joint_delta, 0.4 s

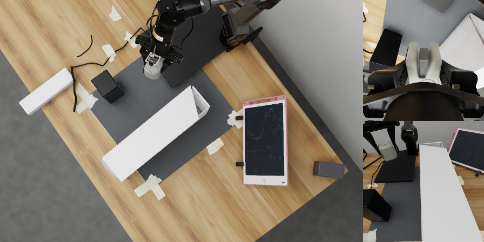R joints -22 74 -62 24 65 -57, 291 -28 212, 43 22 -88, -47 88 -1, 49. Camera 413 272 1483, -7 -9 -99, -81 59 0

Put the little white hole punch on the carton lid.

R738510393362507853458
